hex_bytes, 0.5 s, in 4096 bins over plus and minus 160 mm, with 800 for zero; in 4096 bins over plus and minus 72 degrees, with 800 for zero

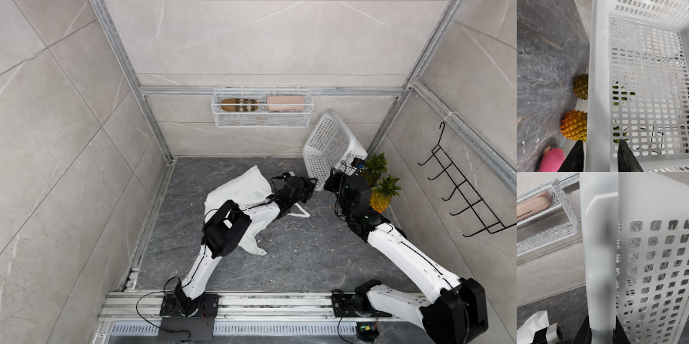R 289 590 507, 3 18 98, 94 34 -9, 16. L 247 722 552, 73 24 64, 13 -97 22, 27. Camera 897, 0 76 65, 100 -1 0

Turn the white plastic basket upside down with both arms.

7DB7F680180D7ED7FDFFF7F080680480080080655E
